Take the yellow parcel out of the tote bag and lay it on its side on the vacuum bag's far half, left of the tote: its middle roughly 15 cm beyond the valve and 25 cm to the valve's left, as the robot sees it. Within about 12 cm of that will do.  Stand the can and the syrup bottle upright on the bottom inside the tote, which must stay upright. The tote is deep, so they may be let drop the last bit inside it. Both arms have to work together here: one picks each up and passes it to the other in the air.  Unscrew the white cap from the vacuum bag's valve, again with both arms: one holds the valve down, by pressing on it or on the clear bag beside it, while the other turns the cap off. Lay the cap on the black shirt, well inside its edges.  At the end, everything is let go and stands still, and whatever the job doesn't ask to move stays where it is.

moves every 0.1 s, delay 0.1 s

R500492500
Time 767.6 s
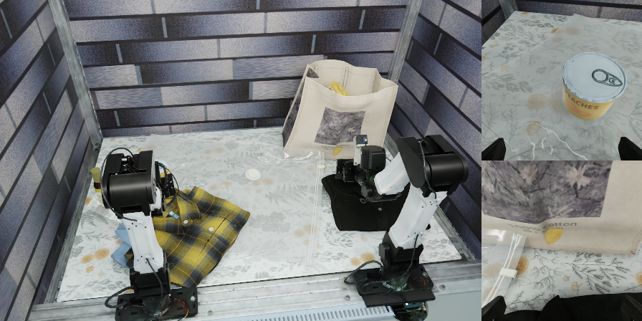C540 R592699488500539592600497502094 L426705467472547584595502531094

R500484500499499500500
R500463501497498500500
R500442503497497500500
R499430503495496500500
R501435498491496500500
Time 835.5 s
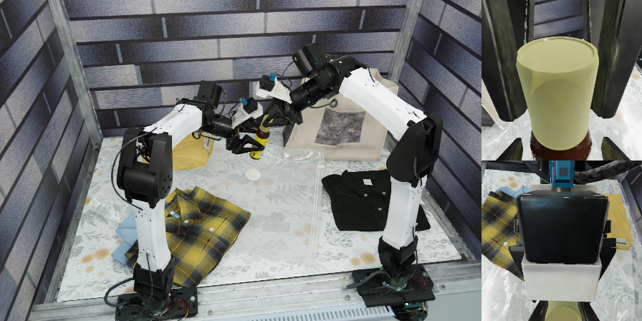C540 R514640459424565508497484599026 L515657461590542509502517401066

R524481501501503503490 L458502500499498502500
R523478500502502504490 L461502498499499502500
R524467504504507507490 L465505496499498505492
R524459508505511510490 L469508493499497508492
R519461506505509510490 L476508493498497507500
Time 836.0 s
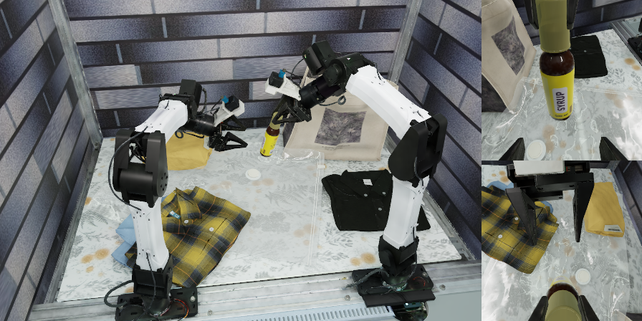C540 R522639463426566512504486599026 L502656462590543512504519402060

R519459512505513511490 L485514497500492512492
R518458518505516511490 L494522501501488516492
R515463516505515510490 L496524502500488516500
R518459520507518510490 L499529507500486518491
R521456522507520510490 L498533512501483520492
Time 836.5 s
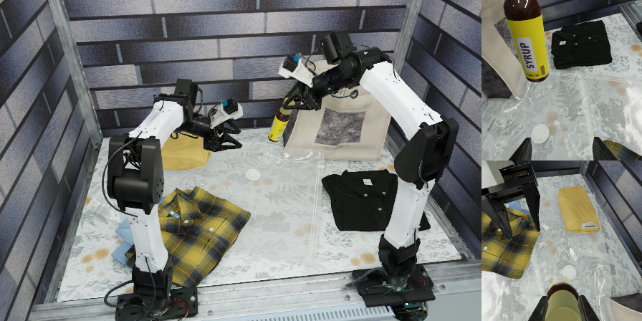C540 R529631470425560526522486597026 L499656460584551520508525403049

R519459519507517509490 L497533511500484517500
R522456523508519510490 L496532512501482518492
R523456525508521510490 L494530515503480519492
R520460520507518509490 L493527514502482517495
R523457523508520509490 L494528513503481518491
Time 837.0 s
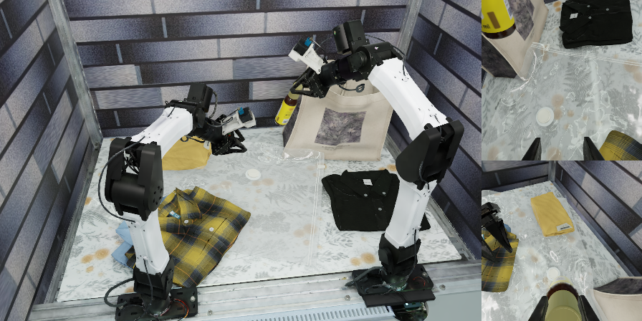C540 R535623478429555543544486589026 L503663461571563532515530406035

R525458526508521510490 L493529514504479520492
R522464524507518508490 L491527513503481517500
R527471529507519508490 L491526513503481517492
R531477532506519508490 L489525514504480517492
R533481534506519508490 L489526514504480518495
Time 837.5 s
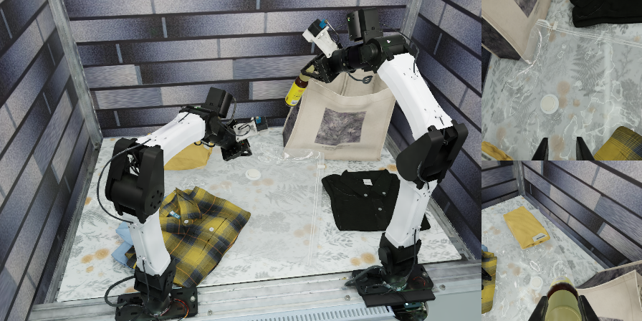C540 R544614485436548560562487577026 L505669463554572543522537410022

R536483536506519508490 L491529512504481518491
R535485536506519508490 L490530513504481518492
R537488537506519508490 L489533515503480519500
R526490528506514506490 L488532513502483515500
R527491529506514506490 L488530513502483515495
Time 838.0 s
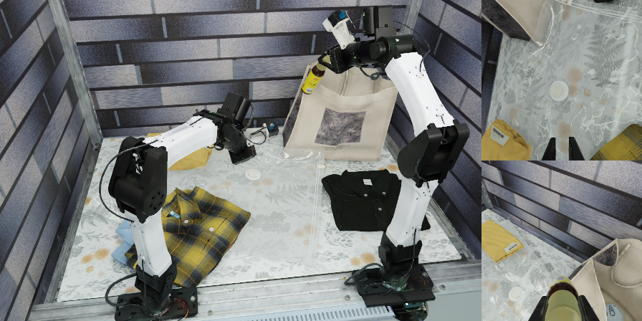C540 R557612496448543574579491561026 L507673464535576554527547416012

R530489530506515506490 L488527513504482516495
R537488535507517507490 L491528513504482518500
R530489529506514505490 L491524512503485514500
R530487528507515505490 L490521513504484514496
R531485529508515506490 L489520513506483515500
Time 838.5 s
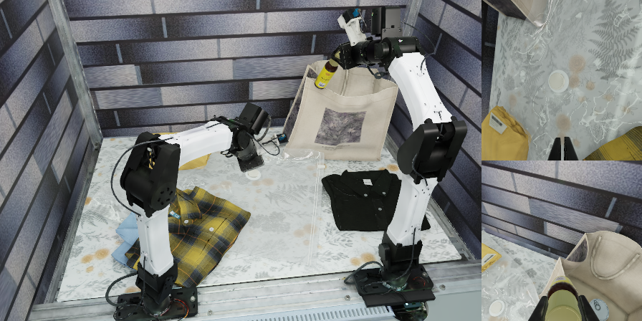C540 R568613506459542581588494547026 L509679465519579558529552420002

R538481532509518507490 L492523513506482518500
R540486537508518506490 L497535511506481520500
R537494539506517505490 L498543512506479522500
R527495533506513504490 L494541511506480520500
R517503529504510502490 L492539511507481519500
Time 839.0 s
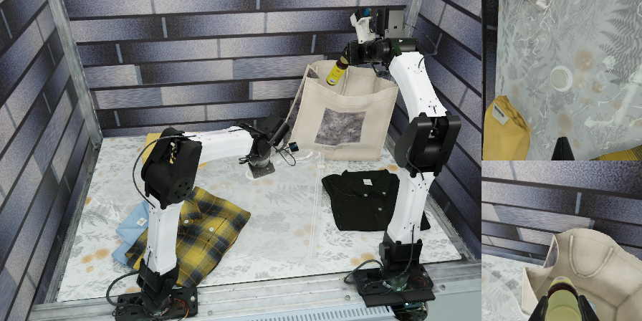C540 R579617518472541587595499531026 L514688468499578563531560426000

R511507526503507501490 L492536510508481519500
R508510527502505500490 L495535511509482519500
R506515529501504499490 L494532508507485517500
R506518530501504499490 L488526504506487515500
R505520529500504498490 L484518503506488514500
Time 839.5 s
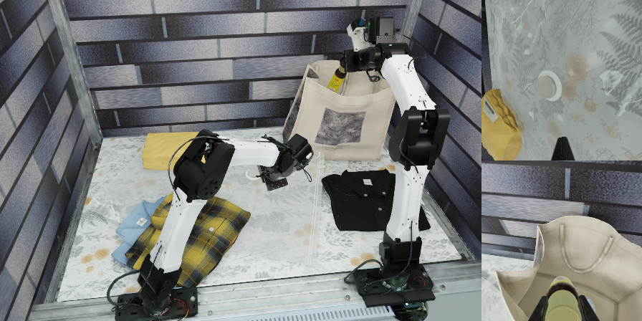C540 R581630527476549584596501527026 L519701471479574564531567433000

R505506521503503499490 L485511504506490512500
R504505520503503498490 L485510503505493511500
R503507520503502498490 L484510500503494510500
R502514525501502498490 L484510500503495510500
R502511520501502498490 L484510500503495510500
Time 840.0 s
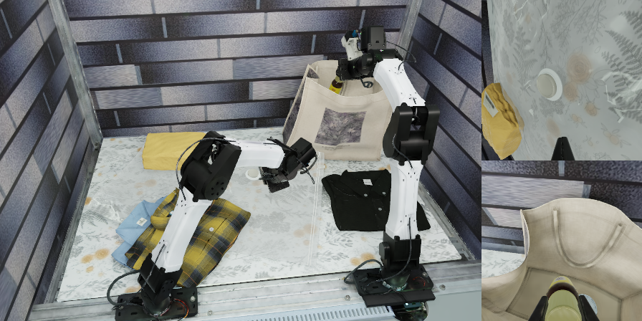C540 R581641534478555580597502525026 L519703472474571565533570437000

R501516520500503498490 L485510500503496510500
R501519518498503497490 L485510500503496510500
R500522521498503497490 L485510500502496510500
R499515516499502497490 L485510500502496509500
R496521513497502497490 L485510500502496509500
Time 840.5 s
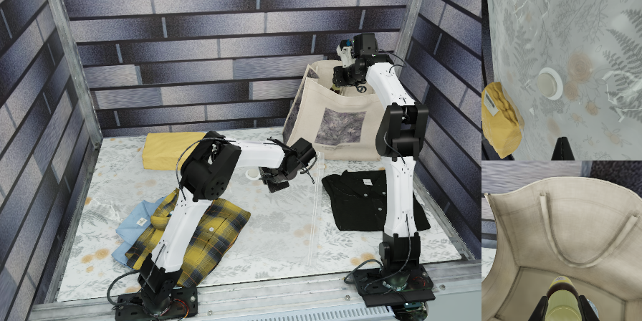C540 R582653541481561577597501523026 L518702472474571565533570437000

R494524512496502497490 L485510500502496509500
R493523515496502497490 L485510500502496509500
R492530513494503497490 L485510500502496509500
R493535510492503497490 L486510500502496509500
R495531506493503497490 L488509500502497508500
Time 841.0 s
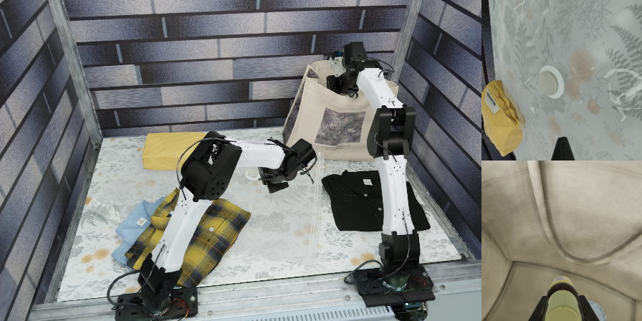C540 R579666546483569571597500523026 L517703472471570565532571438000

R497526504494503498490 L491505499501498506500
R498520502496503498490 L493502499501499504500
R499515502497503499490 L494501499501499503500
R499512503498503499490 L495502499501499503500
R498512503499502499490 L495502499501499503500
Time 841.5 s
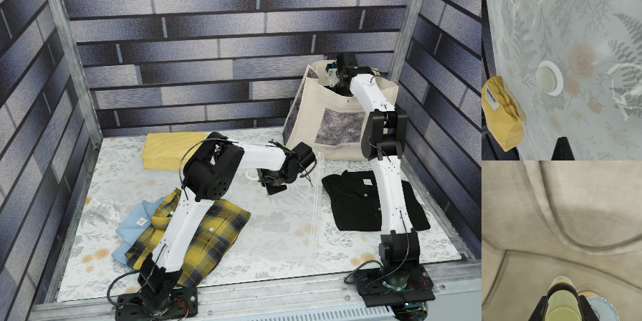C540 R578678546486576563598500521026 L516705472468569565531573438000

R498510503 L495502499501499503500
R498508502500502499490 L495502499
R498507503500502499490 L495502499
R498505504 L496502499
R498507504500502499490 L497502499
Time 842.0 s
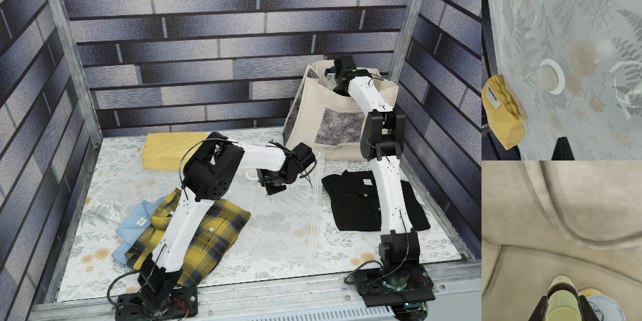C540 R578682545487578561598501521026 L515705472467568566530574439000

R498510504 L499501499
R499509504 L499502499
R499505503
R499503503 L500502499
R499503503
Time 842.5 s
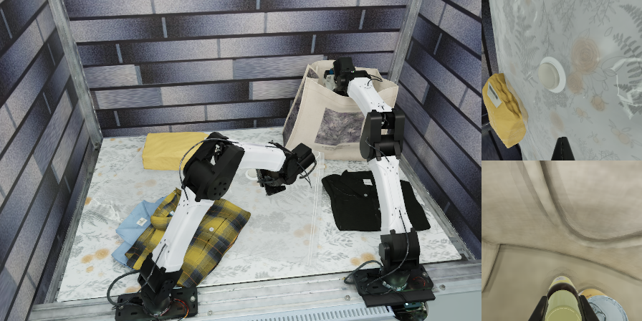C540 R578684545487579560598501521026 L515705472466567566530574440000

R499502504
R499501504
R499501504
R499501504
R499501504
R499501504
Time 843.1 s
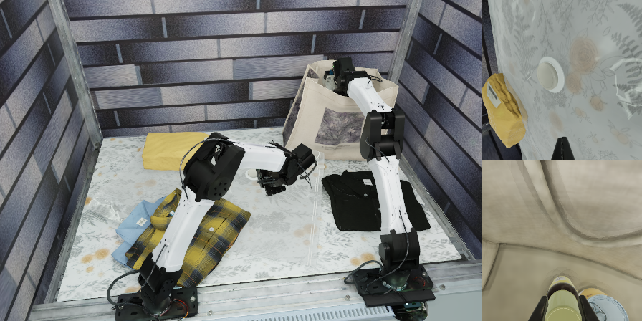C540 R578684545487579560598501521026 L515705472465567565529574439000

R499501504
R499501503
R499501502
R500502502
hold
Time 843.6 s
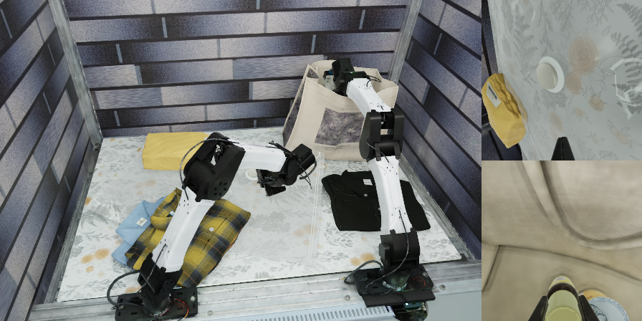C540 R578684546488579560598500520026 L515705472465567565529574439000

hold
hold
hold
hold
hold
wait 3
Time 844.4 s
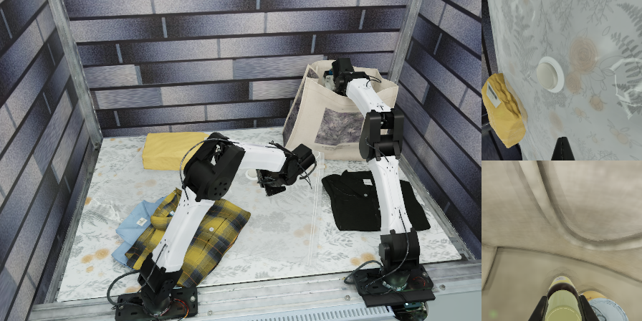C540 R578685546488578561598500519026 L515705472465567565529574439000

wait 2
R500499500500500500533
R500499500500500500533
R500499500500500500527
R500501498
R500502497
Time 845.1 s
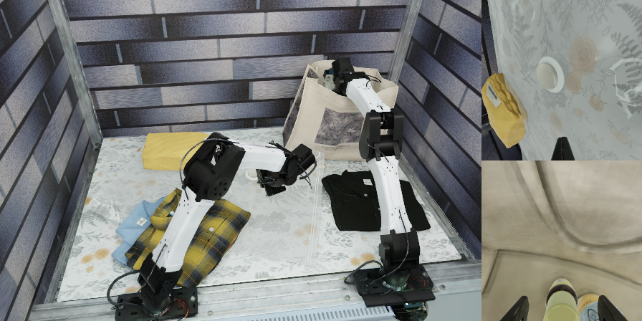C540 R578684547488577562598500519057 L515705472465567565529574439000

R500502496
R500496497500500500500
R500489498502500500500
R501477498504500500500
R503466498507501501500
R506454497509501501500
R509443497511502502500
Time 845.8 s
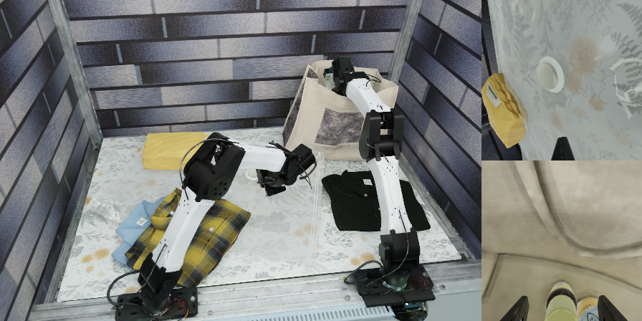C540 R577682548488575565598499519057 L515705472465567565529574439000

R512434494512502502500
R514430493513503502500
R515424487513501502500
R519418480514501502500
R521417470513499502500
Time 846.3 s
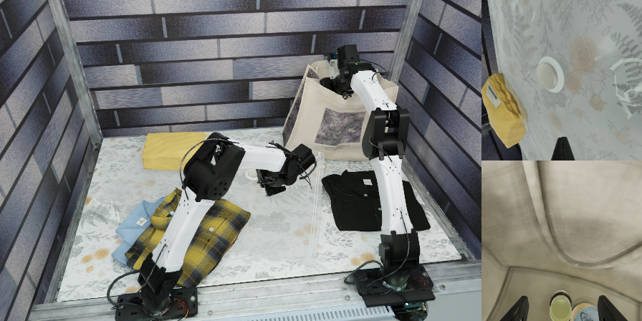C540 R578666548487567573598499518057 L515705472465567565529574439000

R517437472510499502500
R513444468508497502500
R509453462506495501500
R507456453503494500500
R507452443503493500500
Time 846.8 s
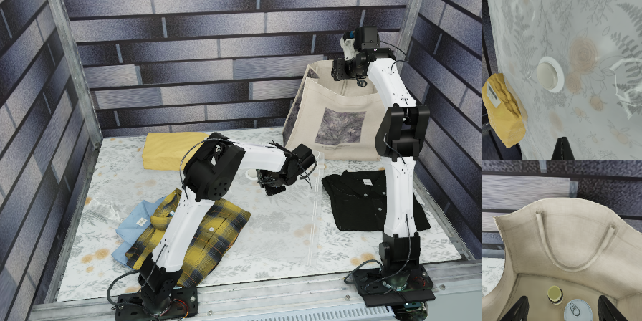C540 R583643538486557581598500518057 L515705472465567565529574439000

R505447438503493500500
R504458442501494500500
R503471451498495499500
R503493468495496499500
R503507480493497499500
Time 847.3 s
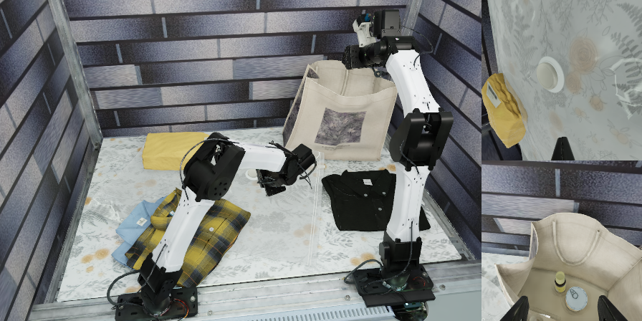C540 R584623520481551584597499522057 L515705472465567565529574439000

R504509487494498499500
R504505489496498499500
R504504490497498499500
R504503491498498499500
R504502491
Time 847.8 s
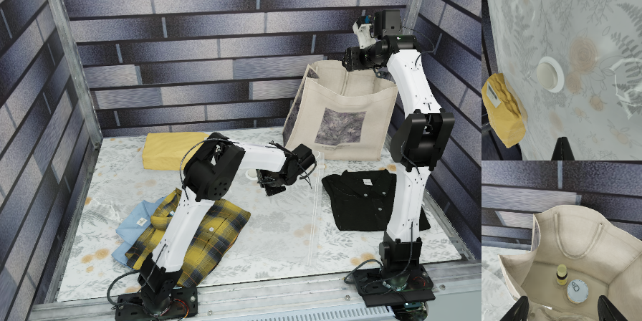C540 R584624519481553582597500523057 L515705472465567565529574439000

R504502491
R504501491
R504501491
R504501491
R504501491
R504501491
R503501491
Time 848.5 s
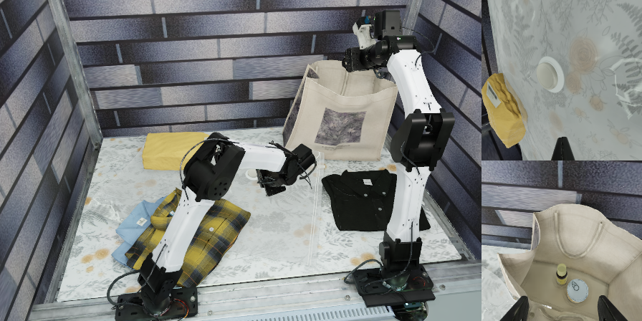C540 R584625519481554582597500523057 L515705472465567565529574439000

R502499491
R502499491
R502498491
R502498491
R502497491
R502497491
R502496491
R502496491
R502497491
R502497491
R502497491
R496497486498499499500
R489498481497498499500
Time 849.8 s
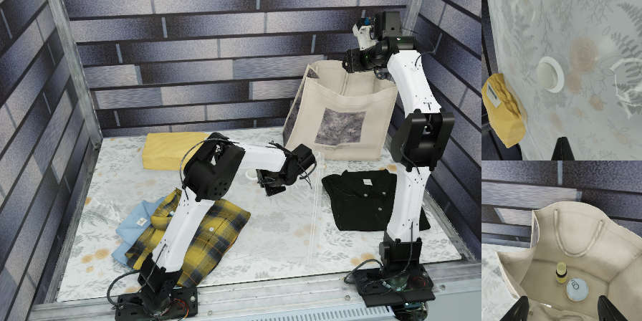C540 R585626518481555581597500524057 L515705472465567565529574439000

R478499473495497499500
R469502468494497498500
R465504467493497497500
R467507467492498497500
R471508468491500498500
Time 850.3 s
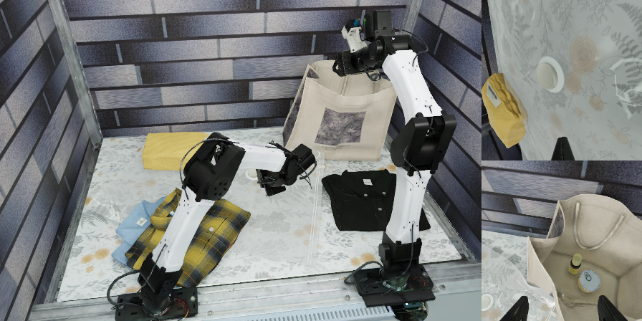C540 R574625510476558578595499530057 L515705472465567565529574439000

R471509467490501497500
R480508473492502498500
R480505473493502498500
R480502472493502498500 L500501501
R475501468493501498500 L500502501
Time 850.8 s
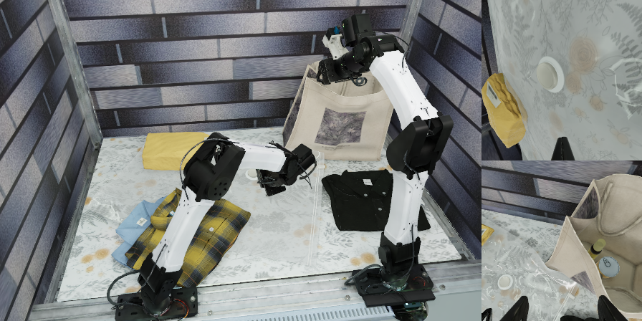C540 R561629500475566571594499534057 L515705472465567565529574439000

R480498473495501498500
R480508478494501498500 L502507502
R480515481492502497500 L504512503
R476519482492501497500 L505515504
R473529487490500496500 L507518506
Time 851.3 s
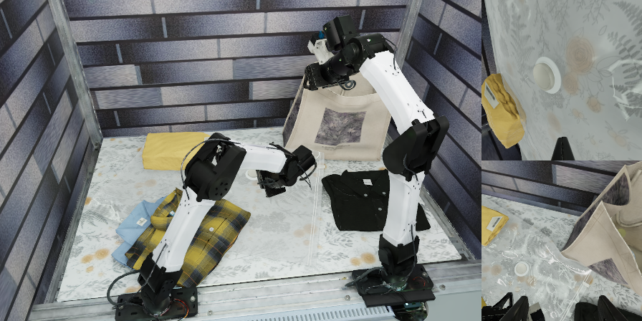C540 R550629491473571566592499538057 L515707472465567565528574439000

R475537495490500496500 L510517507
R476547501488500495500 L512518508502500497500
R483541502490501495500 L511511508502500497500
R481538504492501496500 L510508508503500496500
R479537504493500496500 L510506508503500496500
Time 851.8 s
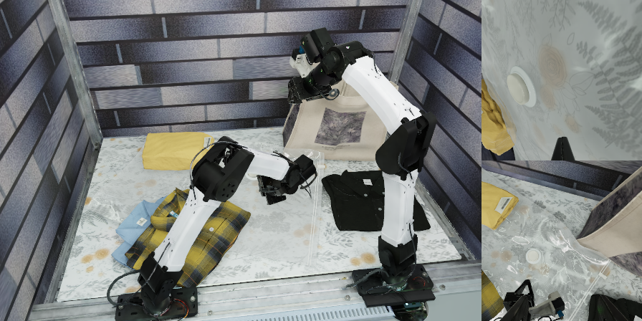C540 R540640488474578557591500542057 L516716472463568564527573437000

R475542504492499496500 L510509508503500496500
R479537505493499496500 L509509507502500497500
R479540504492499496500 L508508506502500497500
R477540503492499497500 L507506506502500497500
R473544502491498497500 L507508505502500497500
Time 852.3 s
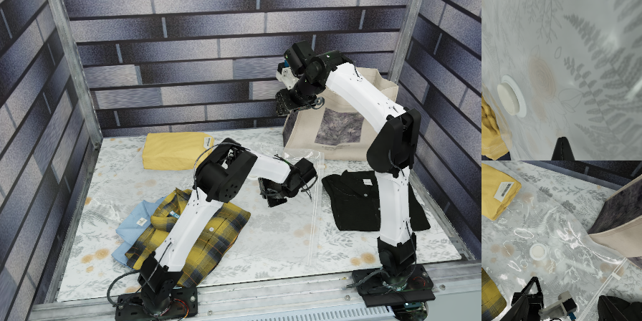C540 R533651489475583550590500544057 L517719474464567565527574438000

R477539501492498497500 L506508504501500497500
R477541501492498497500 L505511503
R476540501492498497500 L505514502
R473545501491498497500 L504517501
R477539500491498497500 L504517500
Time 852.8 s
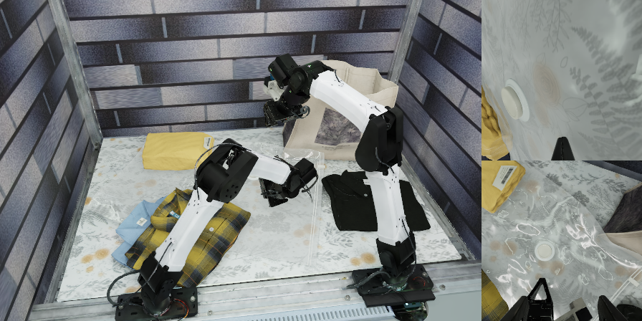C540 R524664490476587543588501547057 L518719475464565567528576441000

R478537502492498498500 L503518499498500498500
R479533504493498499500 L503519497497501498500
R477538504493498499500 L503520497496501498500
R480533502494498499500 L502520496495501498500
R481538502493498498500 L502520496495501499500
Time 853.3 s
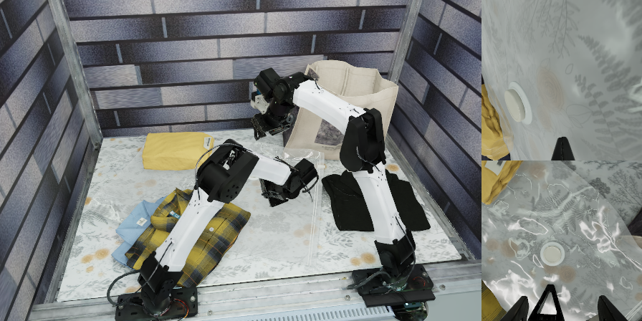C540 R517678492478591535587502550057 L518719476464564568529577443000

R481538505494498499500 L502520496495501499500
R480542508494498499500 L502520496495501499500
R485535504494498498500 L502520495495501498500
R486534502494498498500 L502520495494501498500
R488530500494498498500 L502520495494501498500
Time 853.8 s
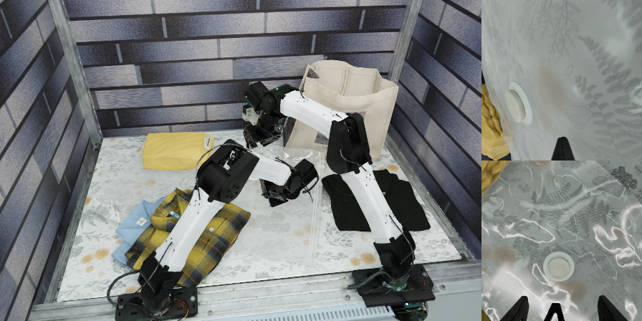C540 R511691495478593530586504551057 L518719476464563569529578444000

R489530499494498497500 L502520495494501498500
R493525496495498497500 L502520495494501498500
R497527492494498496500 L502520495494501498500
R499525490494498496500 L501519495495501498500
R499526490493498495500 L501519495495501498500
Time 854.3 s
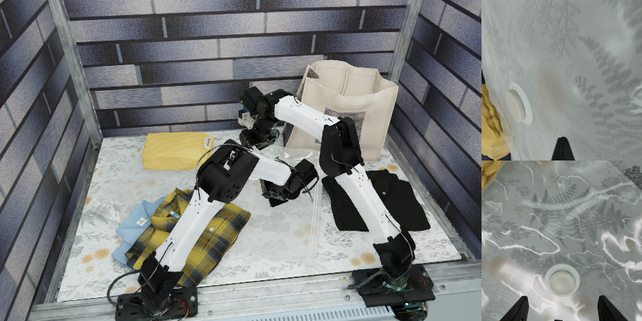C540 R508696498478593528586505552057 L518719476464563569529578444000

R500528490493499495500 L501519495494501498500
R500529491493499495500 L501519495494501499500
R500526490494499495500 L501519495494501499500
R500523490494498495500 L501519495494501499500
R500524490494498495500 L501519495494501499500
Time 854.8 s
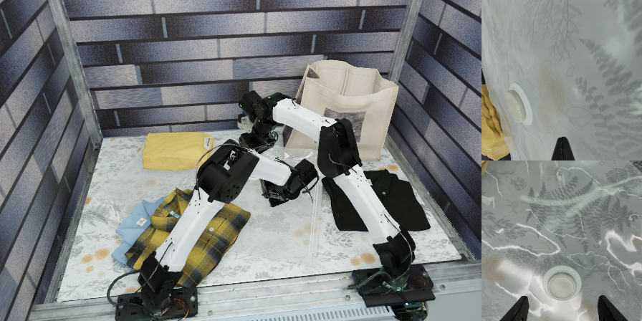C540 R508700497479594526586505552057 L518719476464563569529578444000

R501524490494499495500 L501519495494501499500
R501520491494499496500 L501519495494501499500
R500516491495499496500 L501519495494501499500
R500515491495499497500 L501519495494501499500
R501515491495499497500 L501519495494501499500
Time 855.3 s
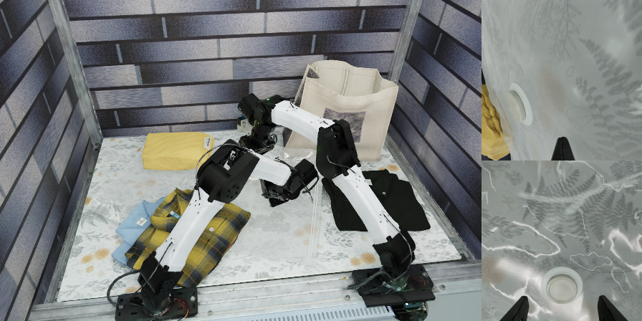C540 R508703497481595524586504552057 L518719476464563569529578444000

R501514491496499497500 L501519495494501499500
R501514491496499496500 L501519495494501499500
R501514491496499496500 L501519495494501499500
R501513491496499497500 L501519495494501499500
R501513491496499497500 L501519495494501499500
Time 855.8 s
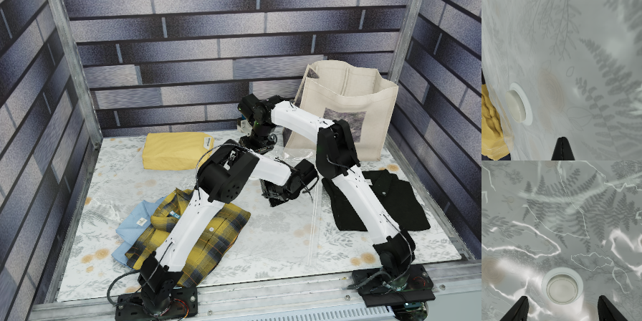C540 R508703497481595524586504552057 L518719476464563569529578444000

R501513491496499496500 L501519495494501499500
R501513491496499497500 L501519495494501499500
R501512491496499497500 L501519495494501499500
R501512491496499497500 L501519495494501499500
R501512491496499497500 L501519495494501499500
R501512491496499497500 L501519495494501499500
R501512491496499497500 L501519495494501499500
R501512492496499497500 L501519495494501499500
R502511493496499497500 L501519495494501499500
R502510495497499497500 L501519495494501499500
R502508497498500498500 L501519495494501499500
R501505498 L501519495494501499500
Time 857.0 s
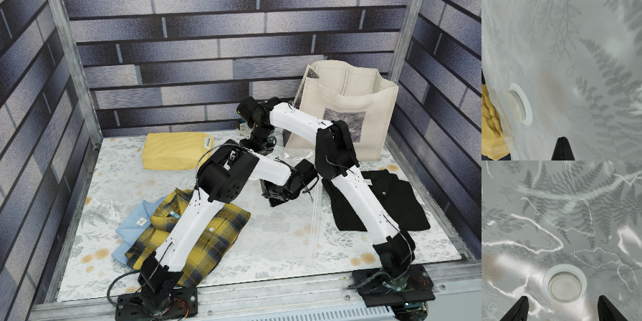C540 R508705495482596521585504552057 L518719476464563569529578444000

R501504498 L501519495494501499500
R501504498 L501519495494501499500
R501504499 L501519495494501499500
R500502500 L501519495494501499500
L501519495494501499500
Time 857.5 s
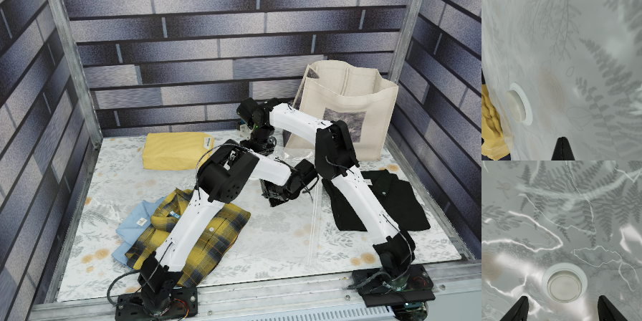C540 R508706495483596521585504552057 L518719476464563569529578444000

R500505499499500499500 L501519495494501499500
R501509498498499498500 L501519495494501499500
R502514497497499497500 L501519495494501499500
R502519495496499496500 L501519495494501499500
R502516496496500497500 L501519495494501499500
R501514496497500497500 L501519495494501499500
R501510497497500498500 L501519495494501499500
R501508498 L501519495494501499500
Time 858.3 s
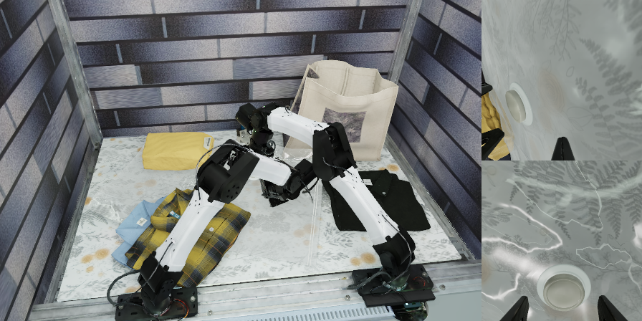C540 R509712494486598517585503552057 L518719476464563569529578444000

R501509498 L501519495494501499500
R501509498498500498500 L501519495494501499500
R501510498 L501519495494501499500
R501511498 L501519495494501499500
R501511498498500498500 L501519495494501499500
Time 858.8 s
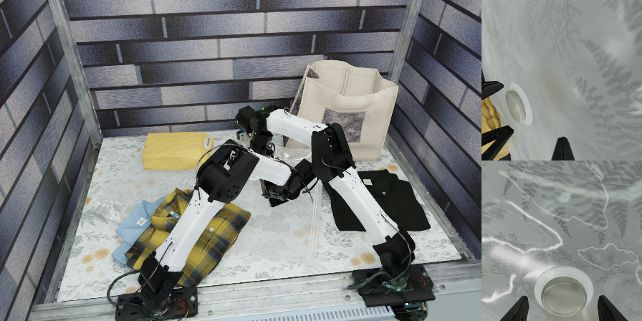C540 R509714493487598515585503552057 L518719476464563569529578444000

R501508499 L501519495494501499500
R501508499 L501519495494501499500
R501506499499500499494 L501519495494501499500
R500503499499500499494 L501519495494501499500
R500502500499500499488 L501519495494501499500
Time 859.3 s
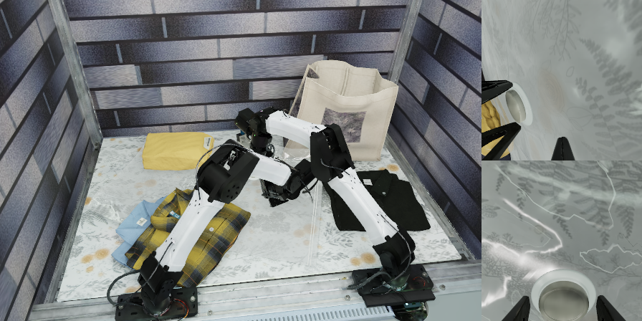C540 R509716493488598514585503552054 L518719476464563569529578444000

R500502500499500499488 L501519495494501499500
R500502500499500499488 L501519495494501499500
R501501499499500499488 L501519495494501499500
R500501499499500500488 L501519495494501499500
R500501499500500500488 L501519495494501499500
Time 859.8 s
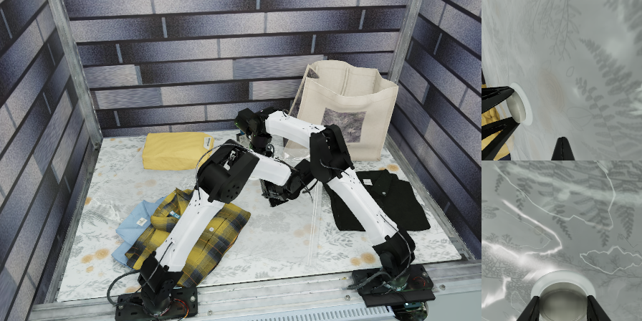C540 R509716493488598514585502552039 L518719476464563569529578444000

R500501499500500500494 L501519495494501499500
R500501499499500500494 L501519495494501499500
R500501499499500500494 L501519495494501499500
R500501499499500500504 L501519495494501499500
L501519495494501499500
L501519495494501499500
L501519495494501499500
L501519495494501499500
L501519495494501499500
L501519495494501499500
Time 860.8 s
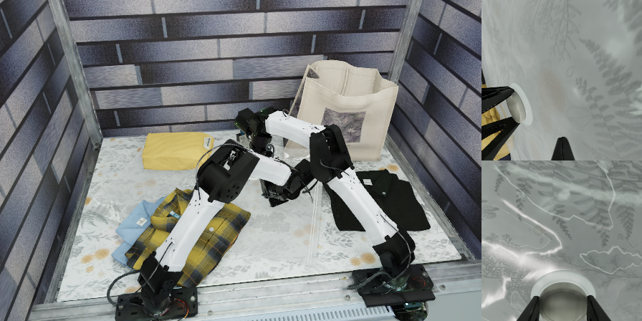C540 R509716493489598514585502552039 L518719476464563569529578444000

R500501499503476496500 L501519495494501499500
R500501499506453492500 L501519495494501499500
R500501499509434489500 L501519495494501499500
R501501499511423487500 L501519495494501499500
R501501499513416485500 L501519495494501499500
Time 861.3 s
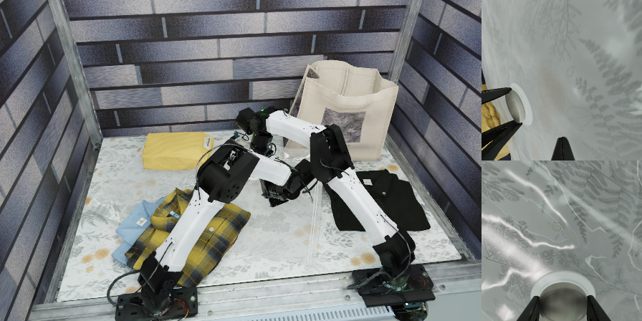C540 R509716493486598512554497584039 L518719476464563569529578444000

R501501499514412484500 L501519495494501499500
R501501500515410484500 L501519495494501499500
R501501500516408483500 L501519495494501499500
R501502501517406483500 L501519495494501499500
R501502501517404483500 L501519495494501499500
